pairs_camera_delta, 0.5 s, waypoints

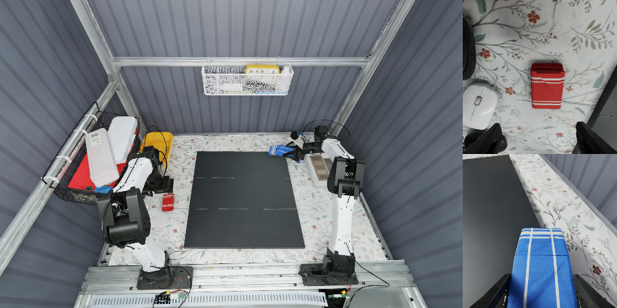R 293 -18 1060, -80 9 60, 35 -74 57, 61. L -309 174 877, -5 63 78, 99 -7 12, 78. Camera 887, 1 -63 -78

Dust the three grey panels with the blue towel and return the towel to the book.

R: position x=-3 y=+5 z=+2 rotation rx=-0.7 ry=-1.0 rz=+0.1 grip=-7 | L: grip=+1
